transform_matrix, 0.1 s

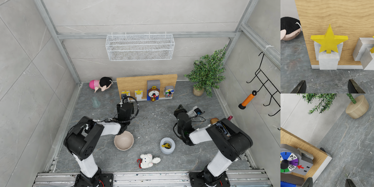R 387 -220 110, 95 -23 -21, -30 -59 -75, 41. L 433 150 122, 95 7 -31, 7 -100 1, 59. Camera -132 49 879, 65 0 -76, -1 -100 -1
right matrix: -0.046 -0.303 0.952 0.387 -0.773 -0.592 -0.226 -0.220 0.632 -0.747 -0.207 0.110; gripper: 0.041
left matrix: 0.312 0.070 0.947 0.433 0.027 -0.998 0.065 0.150 0.950 0.005 -0.313 0.122; gripper: 0.059

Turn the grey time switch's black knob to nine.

right matrix: 0.044 -0.007 0.999 0.423 -0.892 -0.450 0.036 -0.160 0.449 -0.893 -0.027 0.141; gripper: 0.038
left matrix: 0.313 0.072 0.947 0.432 0.027 -0.997 0.067 0.151 0.950 0.004 -0.314 0.122
